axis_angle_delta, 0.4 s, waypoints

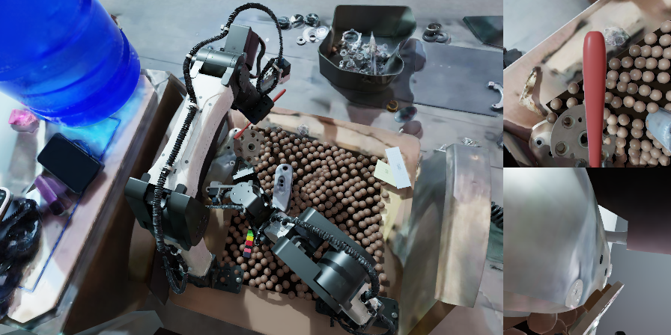R 321 166 49, 82 46 -35, 29 20 94, 31. L 421 112 205, 27 -24 -93, -64 -77 1, 10. Camera 87 17 776, 30 15 -94, 19 -98 -10

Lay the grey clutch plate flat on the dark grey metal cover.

right position: 0.3 0.4 1.3; rotation: 0.83 -0.55 0.00 3.3; gripper: 4.9
left gripper: 0.0
